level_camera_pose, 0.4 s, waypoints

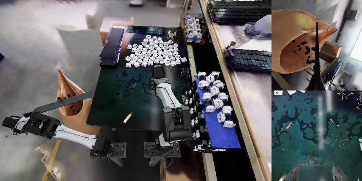R 116 789 533, 5 83 55, 100 0 -8, 55. L -704 939 409, -12 59 80, -20 -80 56, 4. Camera 1028, -2 85 53, 100 2 0
R529697383505583555600500492055 L324735352488559580480420556004

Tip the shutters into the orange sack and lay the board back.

R529697383505583555600500492054 L326735351491563577478423560000
